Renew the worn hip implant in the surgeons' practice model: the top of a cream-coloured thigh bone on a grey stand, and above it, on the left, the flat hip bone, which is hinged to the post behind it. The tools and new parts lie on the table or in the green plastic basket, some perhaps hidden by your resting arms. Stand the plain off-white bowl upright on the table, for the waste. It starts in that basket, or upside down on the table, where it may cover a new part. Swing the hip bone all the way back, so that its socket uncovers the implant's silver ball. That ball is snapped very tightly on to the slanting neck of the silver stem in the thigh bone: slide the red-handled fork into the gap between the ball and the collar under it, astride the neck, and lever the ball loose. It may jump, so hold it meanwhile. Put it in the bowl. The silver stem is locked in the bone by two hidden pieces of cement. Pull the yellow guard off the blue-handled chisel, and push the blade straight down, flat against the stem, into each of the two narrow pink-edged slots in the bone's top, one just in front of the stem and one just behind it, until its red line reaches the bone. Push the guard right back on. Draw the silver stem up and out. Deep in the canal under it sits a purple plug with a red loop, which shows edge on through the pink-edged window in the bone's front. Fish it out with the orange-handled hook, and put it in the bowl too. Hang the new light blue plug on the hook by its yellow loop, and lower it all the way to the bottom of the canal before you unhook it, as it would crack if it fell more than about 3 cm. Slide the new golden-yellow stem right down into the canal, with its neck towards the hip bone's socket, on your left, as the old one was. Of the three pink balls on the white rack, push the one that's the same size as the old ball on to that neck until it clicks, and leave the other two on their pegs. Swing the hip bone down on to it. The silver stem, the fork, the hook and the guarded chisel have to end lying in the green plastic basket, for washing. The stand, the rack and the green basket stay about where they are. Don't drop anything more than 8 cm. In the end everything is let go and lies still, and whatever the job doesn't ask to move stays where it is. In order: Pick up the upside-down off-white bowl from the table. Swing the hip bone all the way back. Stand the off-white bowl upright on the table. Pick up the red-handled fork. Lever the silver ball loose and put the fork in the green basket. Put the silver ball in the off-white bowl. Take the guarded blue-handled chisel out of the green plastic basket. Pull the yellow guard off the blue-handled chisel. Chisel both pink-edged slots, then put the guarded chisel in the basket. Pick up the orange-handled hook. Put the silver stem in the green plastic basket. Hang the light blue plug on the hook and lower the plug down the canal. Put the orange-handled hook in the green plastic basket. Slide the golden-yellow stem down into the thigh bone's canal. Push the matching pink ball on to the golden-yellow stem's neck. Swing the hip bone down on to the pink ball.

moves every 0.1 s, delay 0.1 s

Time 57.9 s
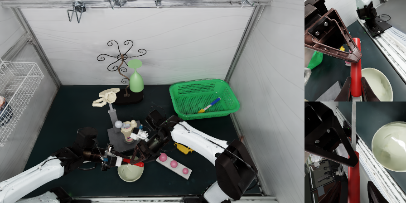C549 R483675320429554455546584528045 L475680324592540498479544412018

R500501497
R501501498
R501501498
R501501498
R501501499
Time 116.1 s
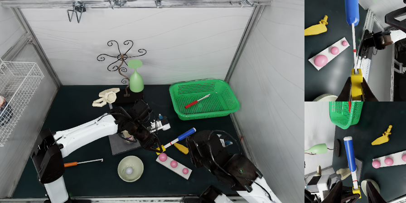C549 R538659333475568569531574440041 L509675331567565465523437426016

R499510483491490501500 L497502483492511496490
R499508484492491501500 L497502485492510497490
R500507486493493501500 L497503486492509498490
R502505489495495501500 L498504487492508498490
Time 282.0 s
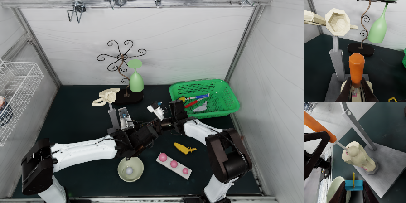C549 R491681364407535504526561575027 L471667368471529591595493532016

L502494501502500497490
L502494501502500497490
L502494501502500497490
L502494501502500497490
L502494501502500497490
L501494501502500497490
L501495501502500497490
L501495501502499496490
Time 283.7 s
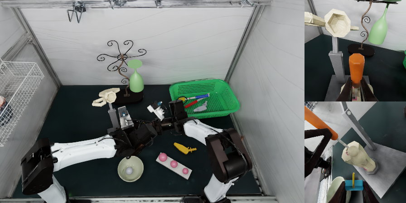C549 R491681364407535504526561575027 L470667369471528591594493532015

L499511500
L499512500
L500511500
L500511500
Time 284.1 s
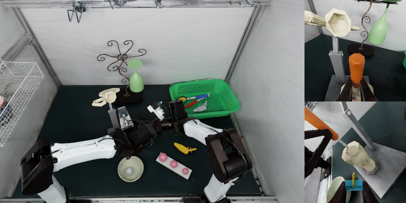C549 R491681364407535504526561575027 L470667369471528591594492532015

L500510500
L500510500
L500511500
L500510500
L501509500
L501508500
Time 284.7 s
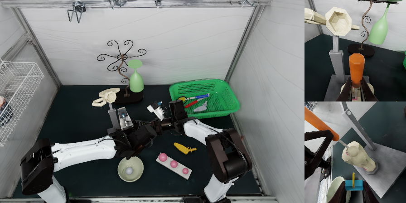C549 R491681364407535504526561575027 L470668369471528592594492533015

L501508500
L501508500
L501507500
L501507500
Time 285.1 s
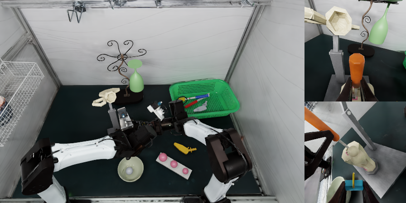C549 R491681364407535504526561575027 L470668369471527592594492533015

L501507500
L501507500
L501507501
L502505501
L502505501
L503504500
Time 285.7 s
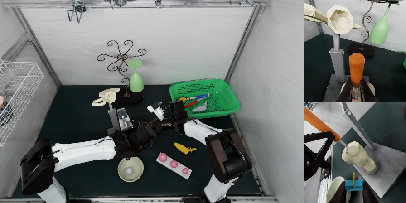C549 R491681364407535504526561575027 L469669369470527592594491533015

L503504501
L503504501
L502503501
L502503501
L502503500
L502502500
L502502500
L502502501
L501502501
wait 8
L503501499
L503502498
L503503497
L501504498
L501505497
L501506497500501500490
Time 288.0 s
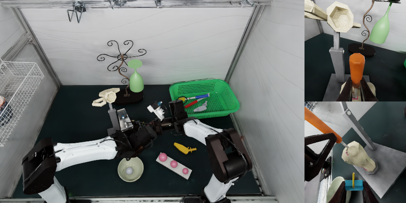C549 R491681364407535504526561575027 L469670369470527591594490534015

L501505497
L501503497
L502500498
L502500498499502502490
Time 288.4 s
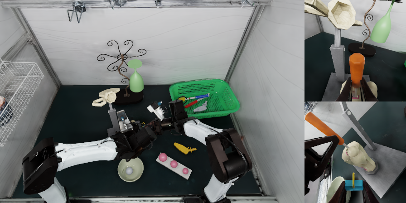C549 R491681364407535504526561575027 L469672369470527591593489534015

L502499498499502502490
L502499498499502502490
L502500498
L502500498
L502499498
L501499498
L502500498
L501500498
L501500498
L501499498
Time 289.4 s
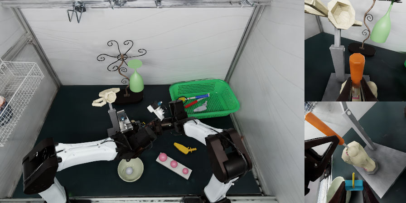C549 R491681364407535504526561575027 L469672369470527591593489534015

L501500498
L501500497
L500499497
L499500496
L498500495
L498500495
L498500495498502502490
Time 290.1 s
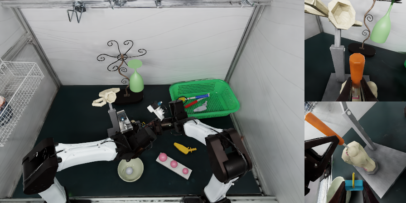C549 R491681364407535504526561575027 L469672369470526592593489534015

L499500495498502502490
L499500495498502502490
L499500495498502502490
L499500495498502502490
L499500495498502502490
L499500495498502502490
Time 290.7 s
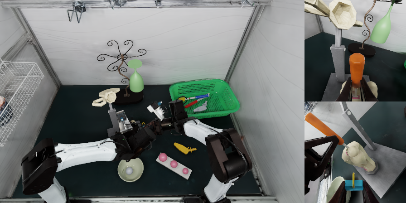C549 R491681364407535504526561575027 L469672369470526592593488534015

L500500496498502503490
L500500496498502503490
L500500497498501503490
L500500498498501503490
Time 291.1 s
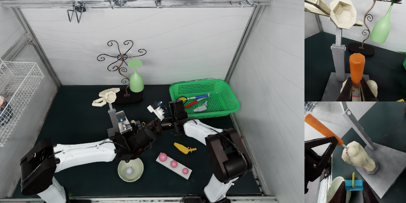C549 R491681364407535504526561575027 L469672368471527592593488533015

L499500499499501503490
hold
hold
hold
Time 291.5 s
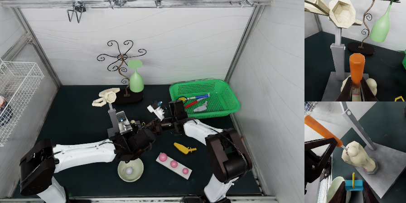C549 R491681364407535504526561575027 L469672367472527592594488533015

L498500501
L498500501
L498500500
L497500500
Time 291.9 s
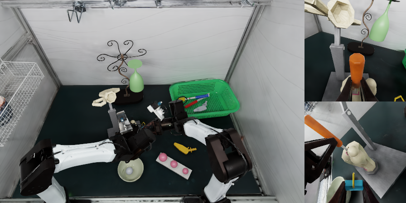C549 R491681364407535504526561575027 L469672367472528592594489532015

L497500500
L496500501
L495499501
L494500501500498502490
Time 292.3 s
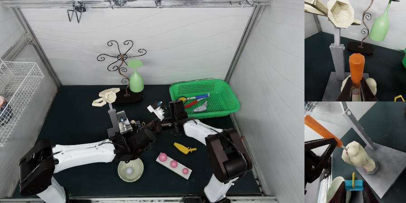C549 R491681364407535504526561575027 L469672367472528592594489532015

L492500501500498502490
L491500501499498504490
L491500500499498505490
L491501500499498505490
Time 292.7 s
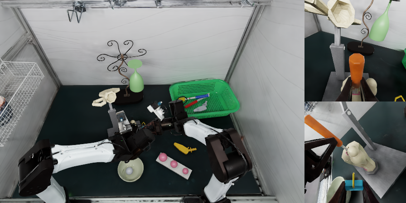C549 R491681364407535504526561575027 L469672367473528592594489531016

L491500500499498505490
L491500500500498505490
L492500500500498505490
L492500500500498505490
L492500500500498505490
L492500500500498504490
L493500500500498504490
L495500500500498503490
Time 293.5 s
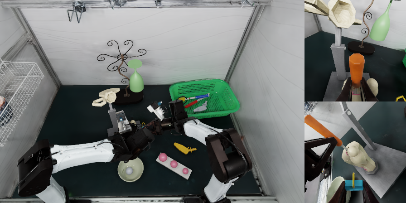C549 R491681364407535504526561575027 L468672367472529592594490532016

L497500500
L497500500
L498500500
hold
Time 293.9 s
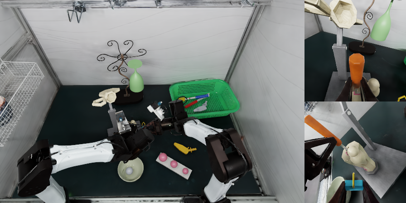C549 R491681364407535504526561575027 L468672367472529592594491532016

hold
hold
hold
L500499501500500502490
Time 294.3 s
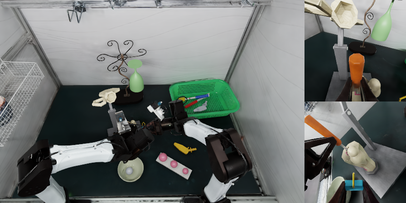C549 R491681364407535504526561575027 L467672367471529591594491533016

L500498501
L501496502500500503490
L502494502499500504490
L502491503499501504490
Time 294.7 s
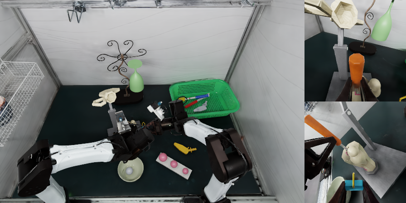C549 R491681364407535504526561575027 L467671367471529591594492533016

L503490503
L503489503
L504487503501500501490
L504486503
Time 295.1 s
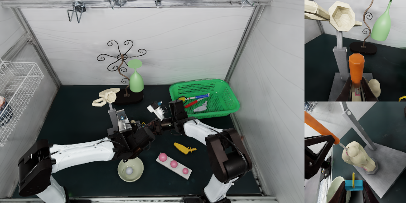C549 R491681364407535504526561575027 L468670367470529591595496532016

L504486503501500501490
L505485503501500500490
L506483503501500501490
L506482502
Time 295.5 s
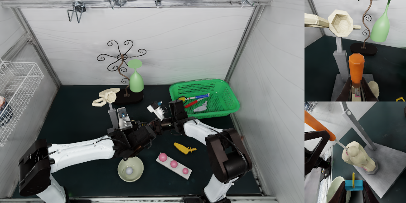C549 R491681364407535504526561575027 L468666368469529591595500532016

L506481502501500500490
L504481501
L503478501502499498490
L502475501503499498490
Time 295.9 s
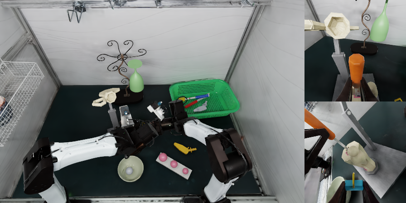C549 R491681364407535504526561575027 L469666368469531590595504532016

L502473501504499498490
L501473501505500497490
L502470502506499496490
L503468502507499495490
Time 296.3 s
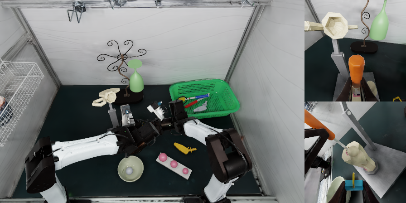C549 R491681364407535504526561575027 L470666368469533589595506531016

L503467502508499495490
L501467502508499495490
L501467502509498495490
L501467502509498495490
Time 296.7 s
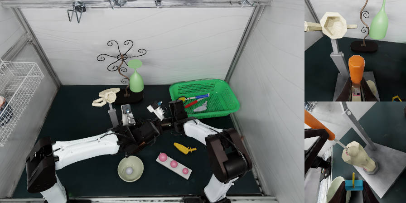C549 R491681364407535504526561575027 L470666368469534589595507531016

L501467502509498495490
L501467502509498494490
L500468502510498494490
L499469502510498495490
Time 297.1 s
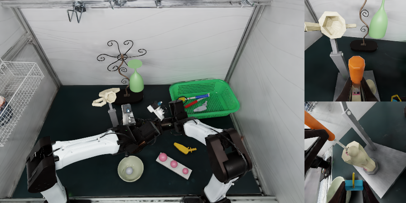C549 R491681364407535504526561575027 L471666368469536588595508530016

L499469503511497495490
L499470502511497495490
L498470502511497495490
L498471502511497494490
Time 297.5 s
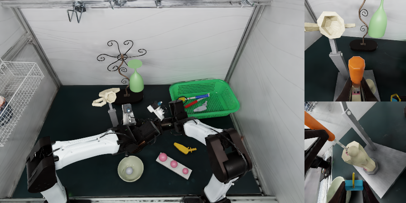C549 R491681364407535504526561575027 L471666368470536588595509529016

L498471502510497494490
L497472502510496494490
L497472502511496494490
L497472502511496494490
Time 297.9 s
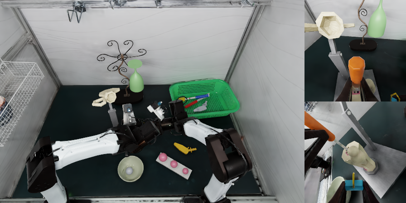C549 R491681364407535504526561575027 L471666368470537588596509528016

L496473502511496494490
L496473502511496494490
L496473502511496494490
L496473502511496494490
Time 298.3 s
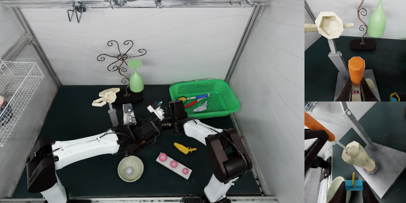C549 R491681364407535504526561575027 L471666368471537588596510528016

L496473502511495494490
L496473502511495494490
L496473502511495494490
L495473502512495494490
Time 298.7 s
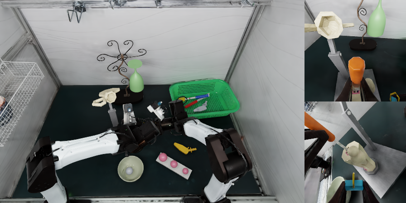C549 R491681364407535504526561575027 L472666368471538588596510527016

L500500500500500500490
hold
L498503499
L497503499
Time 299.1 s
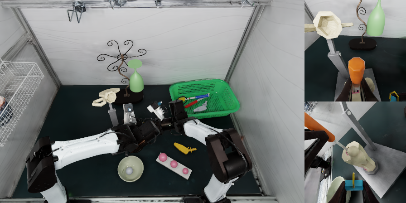C549 R491681364407535504526561575027 L472666368471538588596511526016

L497503499
L495504499502498499490
L494505499501497499490
L493506499501495498490
L492506500501494498490
L493507501501493498490
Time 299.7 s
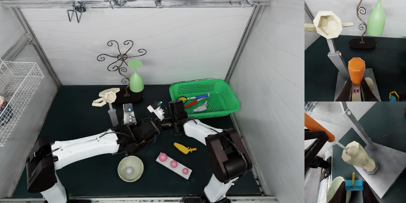C549 R491681364407535504526561575027 L471666368471539587596509527016

L494508502501493499490
L495509504502494499490
L498509505503494499490
L498509506504495499490
